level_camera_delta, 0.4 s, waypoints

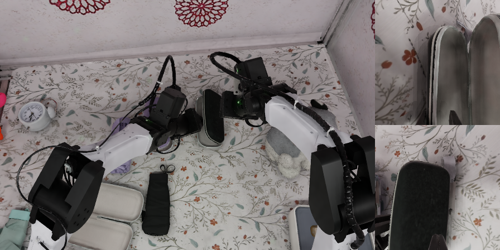R 102 736 453, -31 85 42, 95 32 5, 0. L 23 803 446, 57 69 45, 77 -64 -1, 23. Camera 833, -1 88 48, 100 1 0

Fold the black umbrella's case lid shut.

R473523498500495500500 L475434477501500500505
